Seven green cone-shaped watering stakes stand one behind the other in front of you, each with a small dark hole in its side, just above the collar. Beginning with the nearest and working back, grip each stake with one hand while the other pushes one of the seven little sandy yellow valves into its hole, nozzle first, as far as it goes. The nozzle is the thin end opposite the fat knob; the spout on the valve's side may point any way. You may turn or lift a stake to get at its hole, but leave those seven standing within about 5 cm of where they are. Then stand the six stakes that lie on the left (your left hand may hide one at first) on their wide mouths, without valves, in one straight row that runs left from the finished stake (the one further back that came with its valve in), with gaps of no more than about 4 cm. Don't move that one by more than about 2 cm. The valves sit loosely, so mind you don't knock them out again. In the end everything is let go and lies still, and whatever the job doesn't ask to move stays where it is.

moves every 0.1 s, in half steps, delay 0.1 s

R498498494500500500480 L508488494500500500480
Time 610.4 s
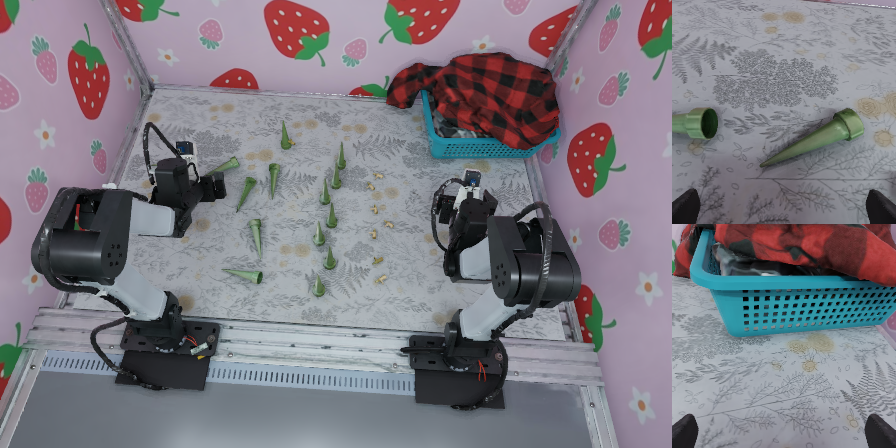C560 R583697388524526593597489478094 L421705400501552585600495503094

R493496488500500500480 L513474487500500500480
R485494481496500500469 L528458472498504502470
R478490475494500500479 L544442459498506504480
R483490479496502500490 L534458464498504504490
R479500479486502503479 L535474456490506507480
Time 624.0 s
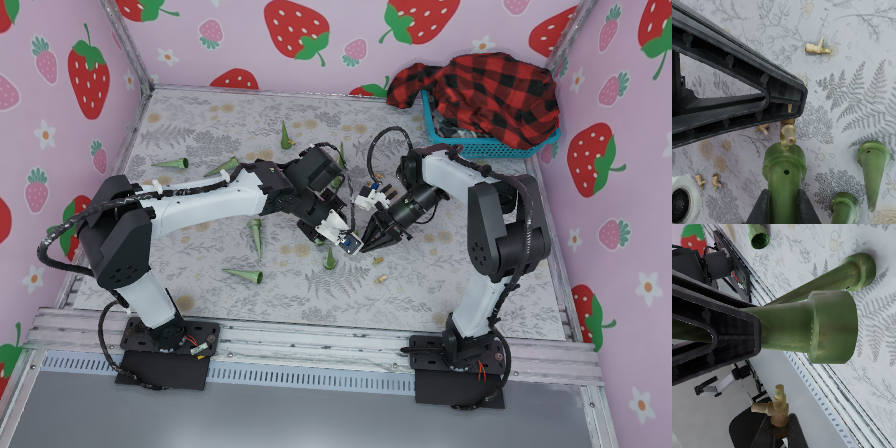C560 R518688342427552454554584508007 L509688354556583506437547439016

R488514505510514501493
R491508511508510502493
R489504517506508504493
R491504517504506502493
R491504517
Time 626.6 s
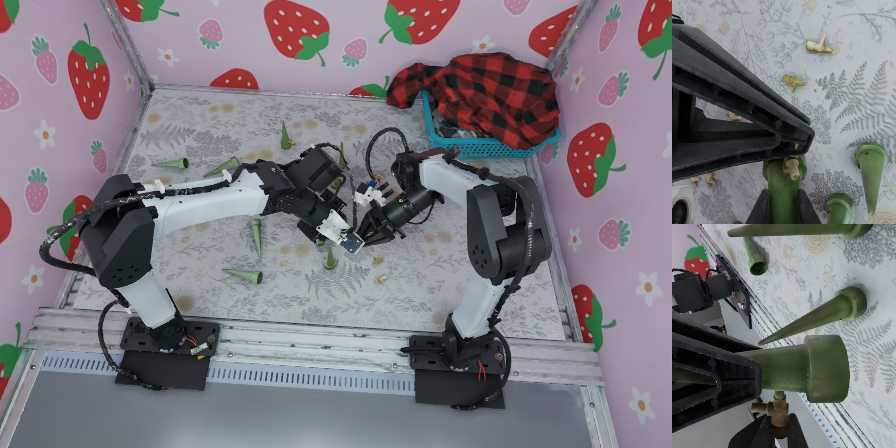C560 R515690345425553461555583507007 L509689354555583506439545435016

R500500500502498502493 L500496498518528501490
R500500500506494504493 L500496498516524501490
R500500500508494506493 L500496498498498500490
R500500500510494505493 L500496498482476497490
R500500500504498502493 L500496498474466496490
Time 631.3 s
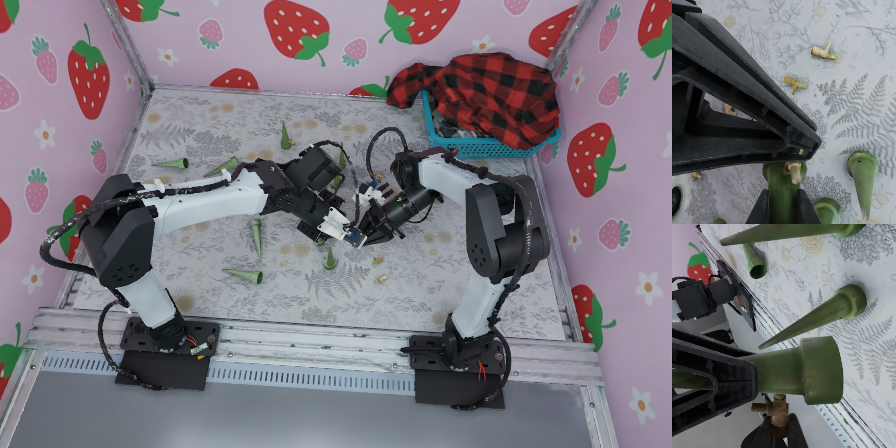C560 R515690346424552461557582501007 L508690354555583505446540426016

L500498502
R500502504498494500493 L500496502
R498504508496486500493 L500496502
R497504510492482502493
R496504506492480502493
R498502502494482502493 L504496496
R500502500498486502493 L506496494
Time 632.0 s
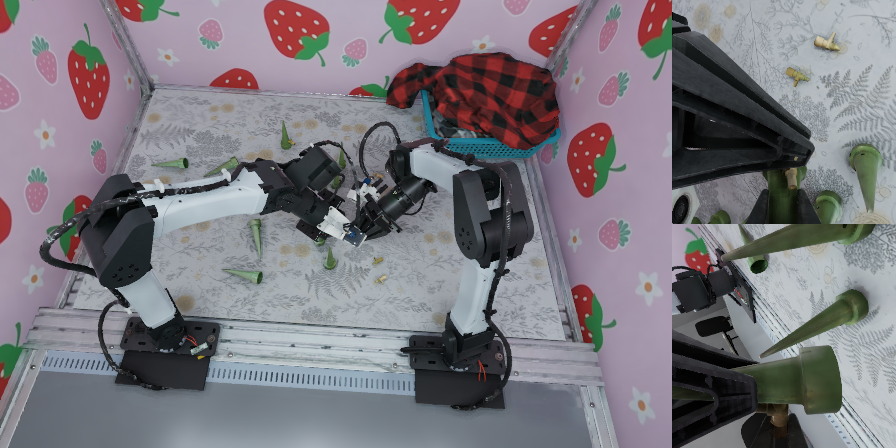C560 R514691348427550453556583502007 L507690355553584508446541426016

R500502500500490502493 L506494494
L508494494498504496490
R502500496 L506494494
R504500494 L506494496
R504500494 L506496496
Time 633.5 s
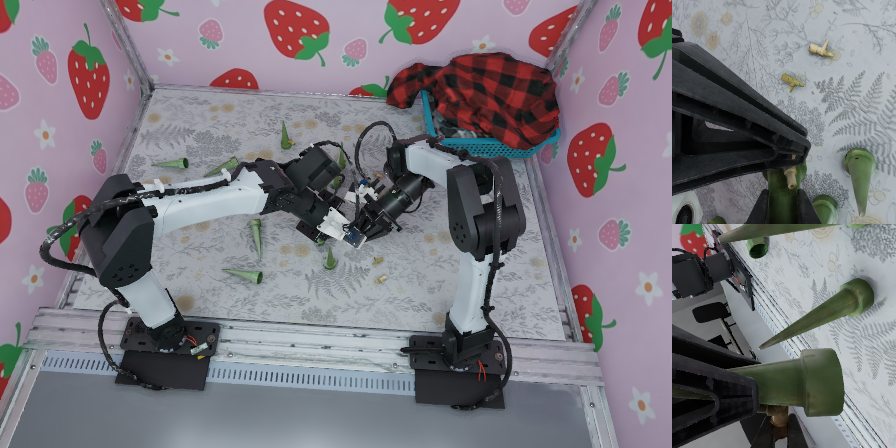C560 R514691347430548448555584504007 L508690354554584505445540426016

L502498504
L502498504
R500502500500502498514 L502498504
R500502498 L502498504
R502500498500502498513 L502498504
R504494498 L498502506
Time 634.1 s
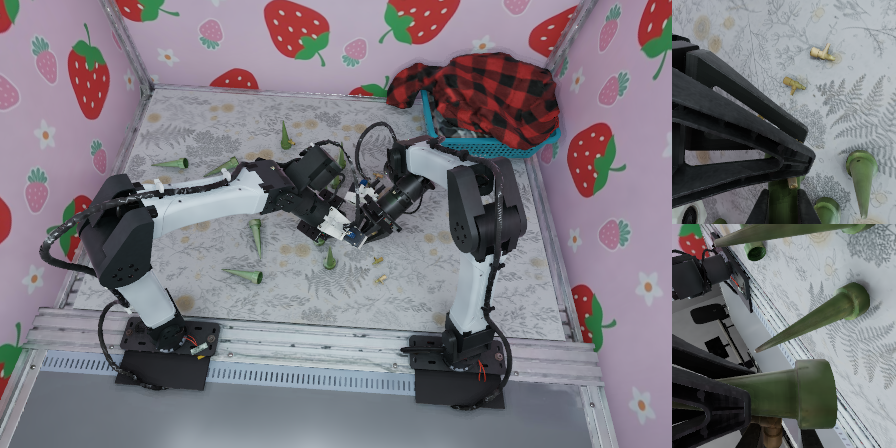C560 R514692347430549449555584505021 L508689354555583505445540426016

R510488501 L498502504
R518482503 L498502504
R533474510 L498502504
R543468515500498498500 L496504502
R550478525507492490500 L485506491
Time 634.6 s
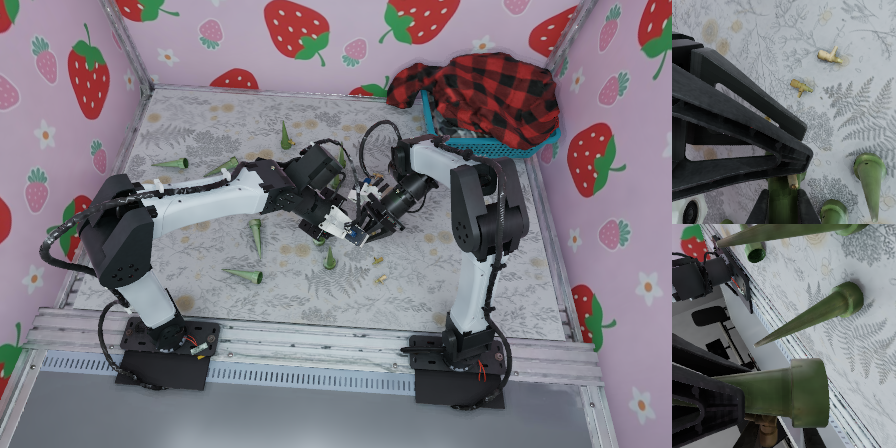C560 R517690350429550451554584506022 L510688354557582506446543427016

R550494529513486481500 L475508481498498506490
R548510527518480473500 L466498464496496508490
R548524527520478467500 L457494448495494510490
R548532527522476463500 L450496431487484525490
R546538533526476462500 L441504423480474539490
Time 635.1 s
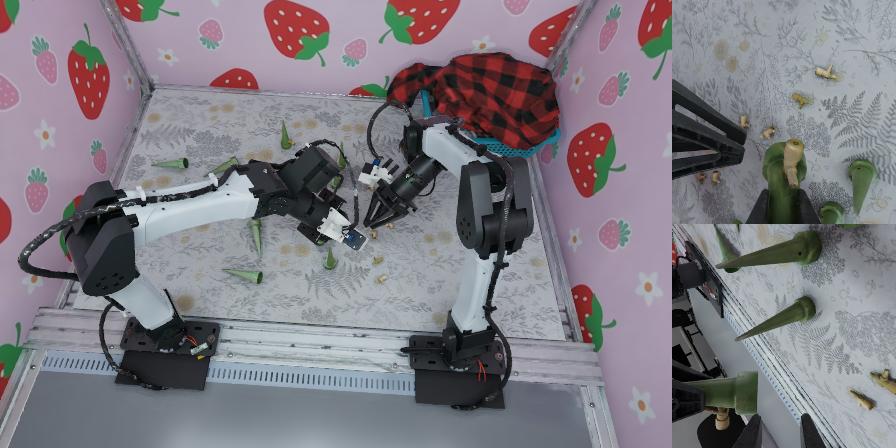C560 R524690358438565456562575524022 L509682349560580506446546429016

R544540537528476462500 L434532428475466550490
R544542537530476460500 L430546438475460554490
R542542536532476460500 L425570452477456555490
R540542536534476460500 L428584462481456557490
R542540536536476462500 L434596476483456559490
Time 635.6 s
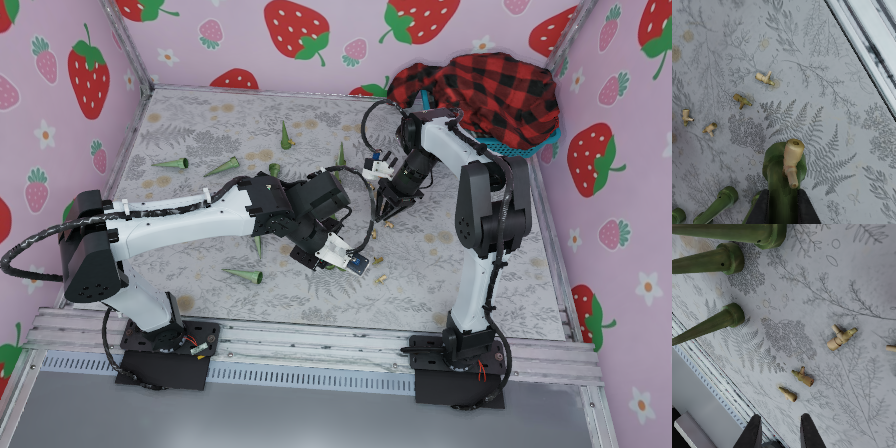C560 R532697366461586468572550548022 L503684332541591502450524417016

R544536531536476462500 L439610484486456563490
R546532525536476462500 L446612493488458561490
R544526525540476464500 L452602499491462557490
R539522522536478468500 L458588504497470542490
R537520520532482472500 L460578506500478532490
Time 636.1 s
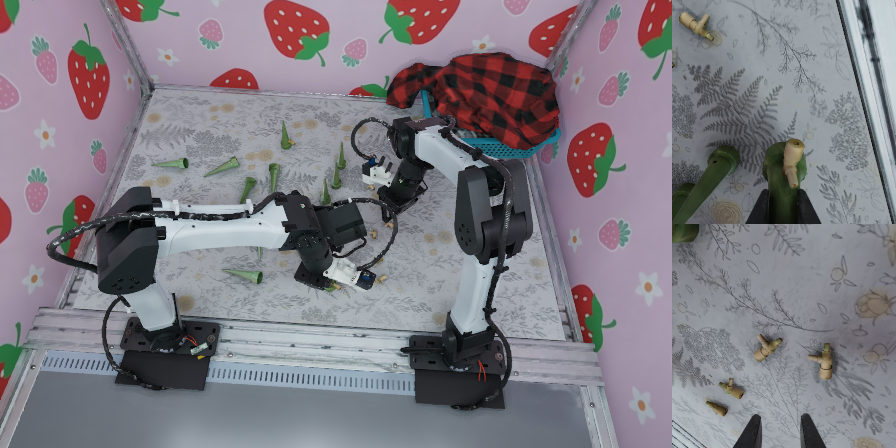C560 R538705370483597484572523566022 L500700329515599499463505407016

R529520518523486479500 L462568506501486524490
R523522515515490483500 L460568504501490522490
R515520511509494489500 L458562502499494524490
R508520504506496492500 L458552502499494524490
R506512500502496494500 L458544502501494522490
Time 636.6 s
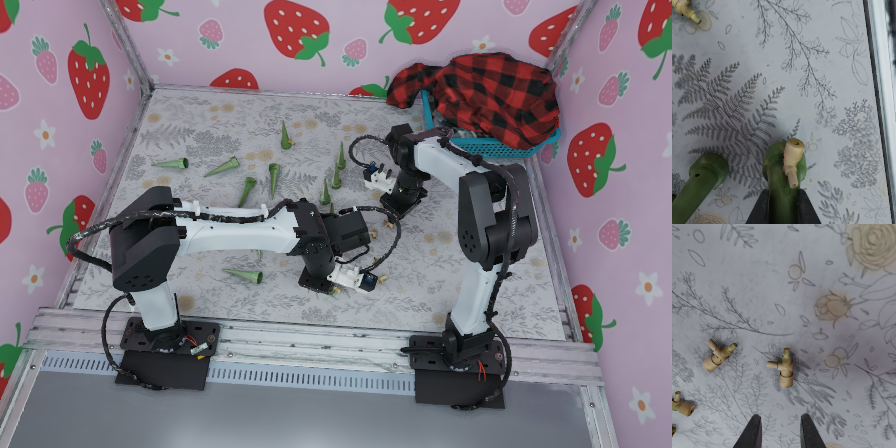C560 R542709373491599494570511571022 L500704329514599499467504406016

R504506498500496494500 L458540502501494522490
R504502496500496496500 L456540501499496522490
R504502494498496494500 L454540501499496524490
R504502492498496494500 L460534500499496522490
R504500492498498494500 L468524500499496516490
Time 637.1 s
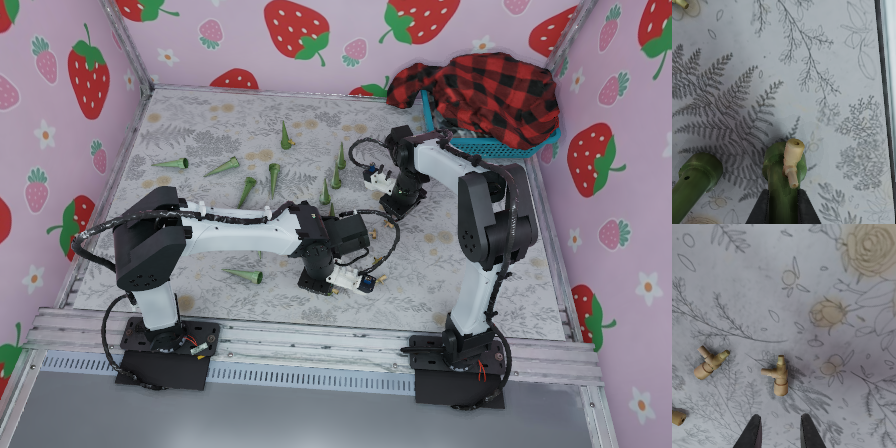C560 R542710374492600495570510571022 L498707329510599500468503405016

R504500492 L480510501501498510515
R506500494 L486506501500498506515
R506500494 L488496499498500504513
R504500494 L496482498
L502450500
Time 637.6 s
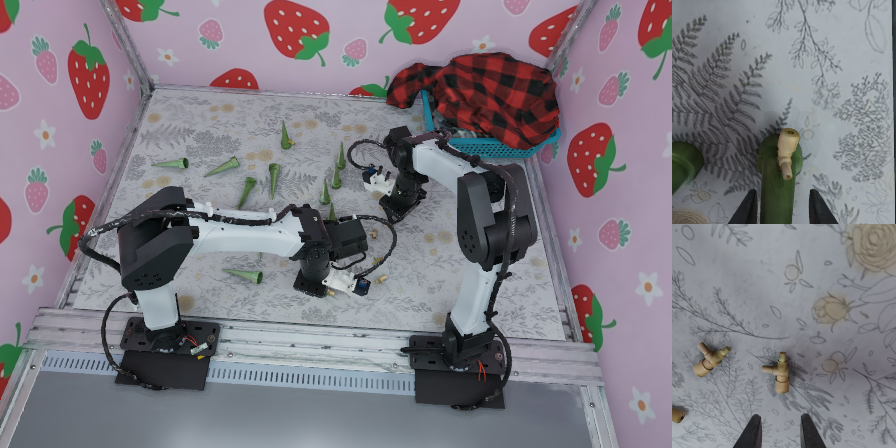C560 R542710373493600494569509572022 L494709329504600500468501405030

L508422500
L516394503502506494500
L516380503502508494500
L519382513502512496506
L519390523500514498506
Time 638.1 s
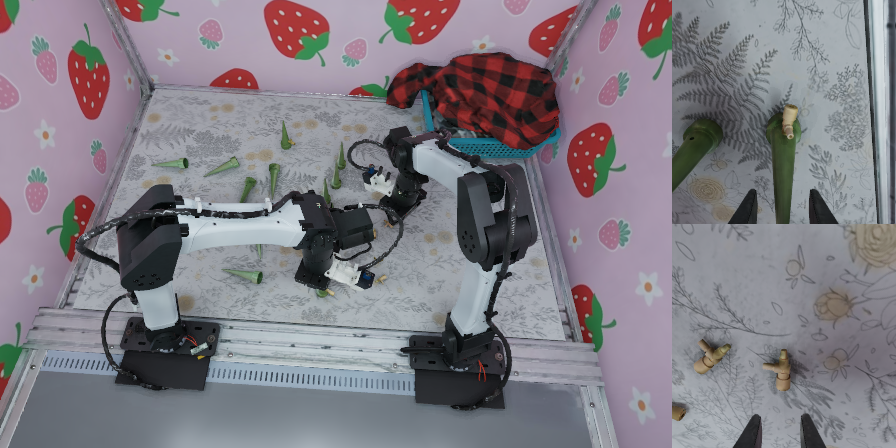C560 R542710373494600494569509572022 L496698330502600500468500405031

L518418535500518502500
L515452543498520508500
L505490546497524512500
L502506542497524510500
L502502530498520506500
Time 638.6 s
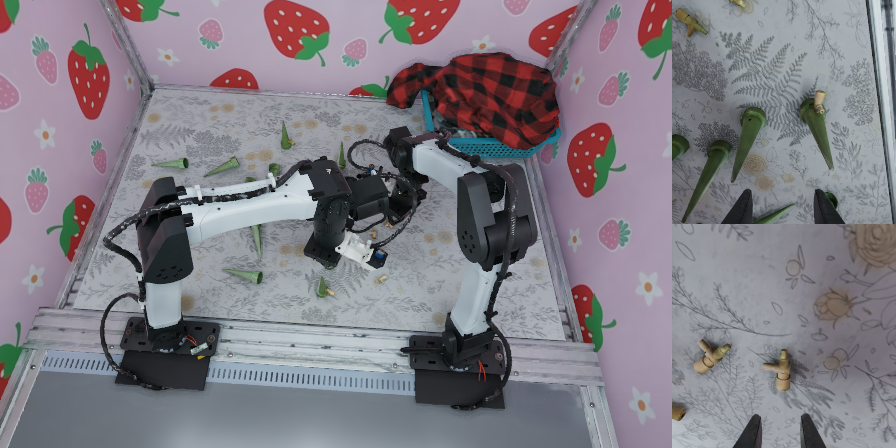C560 R542710373494600494569509572022 L500688338498600499460499409035

L508500526500518500500
L511498523502514496500
L511500523502512496500
L512502525502508494500
L513500519500508494500
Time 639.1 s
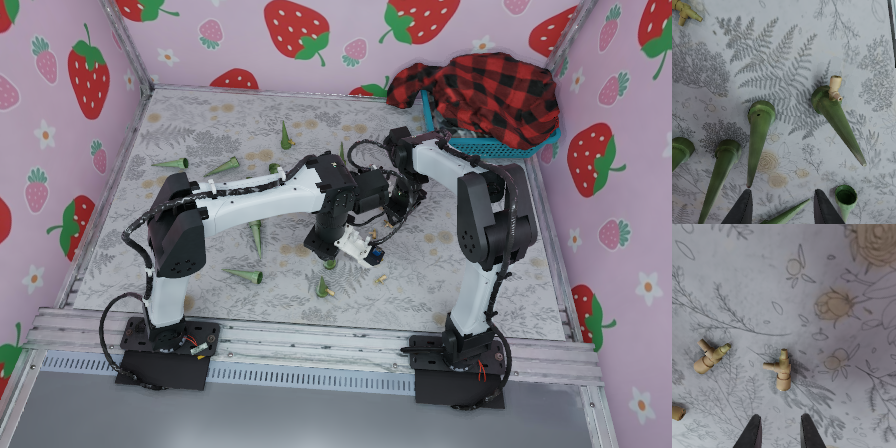C560 R542710372494600494569509572022 L499690342495600499455497411035

L515498519500506494500
L517498519502506494500
L517498523502504492500
L519494523502504492500
L519490521501504490500
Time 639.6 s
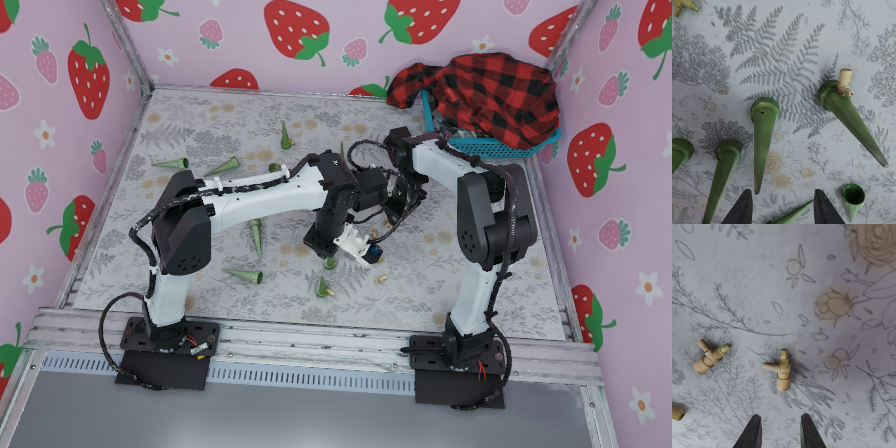C560 R542710372494600494569509572022 L499692344494600498454496411035

L519490515502504492500
L519488509502506492500
L519488509502504492500
L519488509502504492500
L518488507502504492500
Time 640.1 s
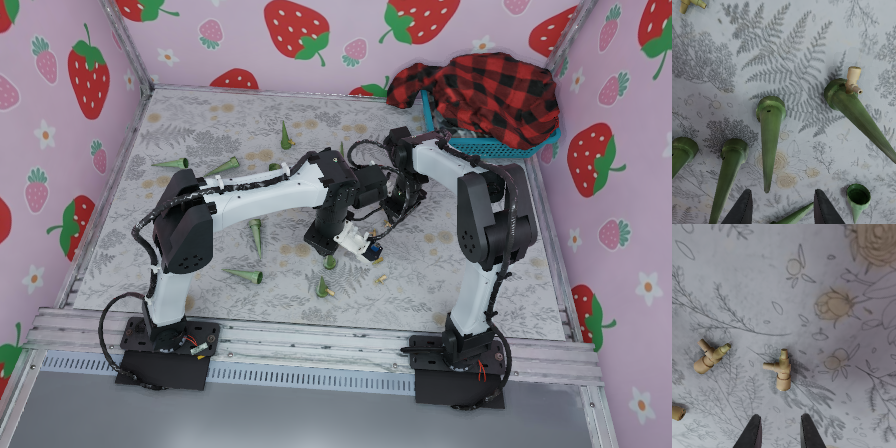C560 R542710372494600494569509572022 L499692345495600499454496411035

L514490505502504492500
L508496504
L506498502
L504498500
hold
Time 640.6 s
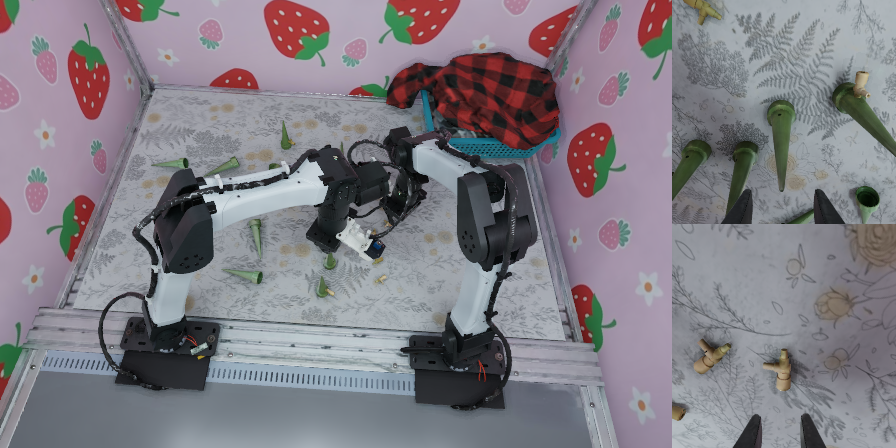C560 R542710372494600494569509572022 L501691346497600500452498412035

hold
hold
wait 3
R500508502 L498506500
R500516500 L498516502
R498530500 L494534504
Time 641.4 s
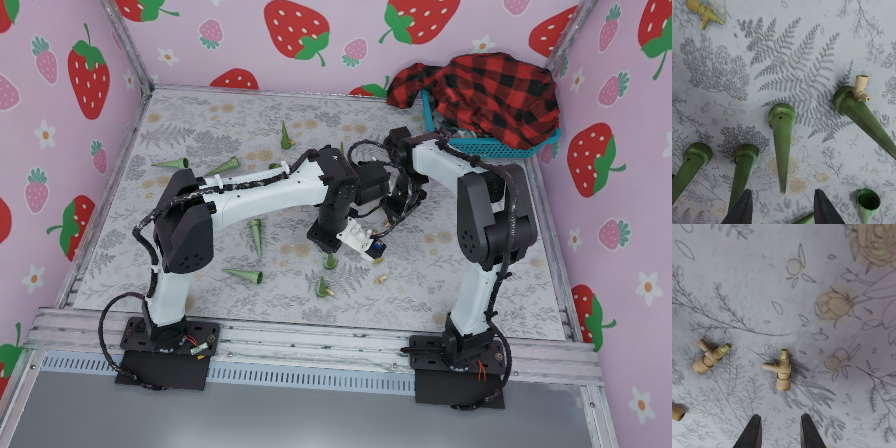C560 R542711372494600494569509572022 L502691346499600500452499412035

R498540502500502500500 L490552505502498502500
R498542504 L490566503
R496542506 L496568502
R496536506 L502560506
R498526504 L504554506506500500500
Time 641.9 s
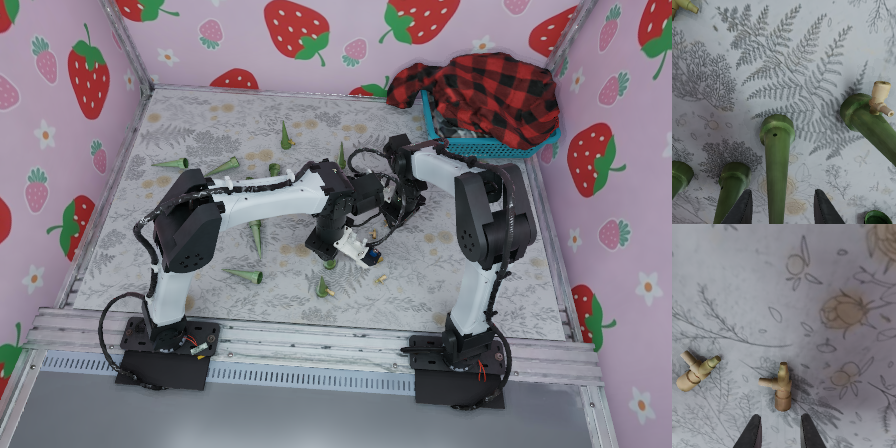C560 R542716372494600494569508572022 L500702346497600499452498412035

R498518504 L504546506
R498516502 L498546504
R500516500 L494538502
R500516500 L492530500502500506500
R500514498 L492522500502500506500
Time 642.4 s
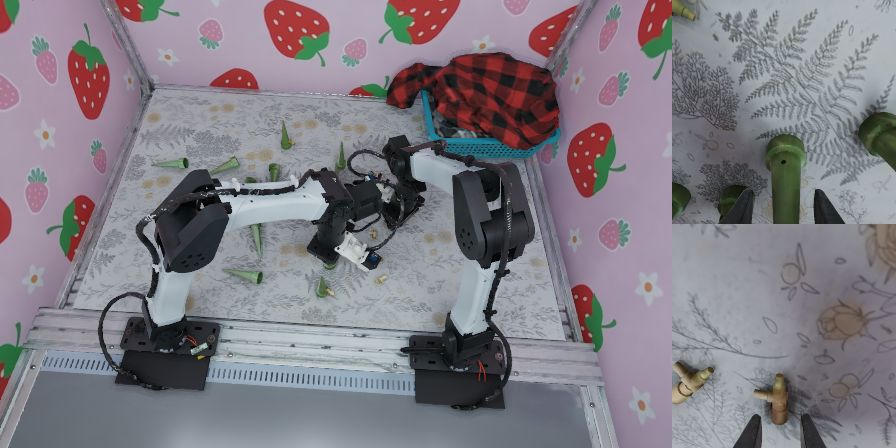C560 R542717372493600495569508572022 L501706347500600500452500412035

R500508500 L490520499502500506500
R500504500500502500478 L488520499500500508500
R500502500500502500478 L488518497500500508500
R500502500500500500492 L490516499500498508465
R500502498500500500493 L490514499500498506465
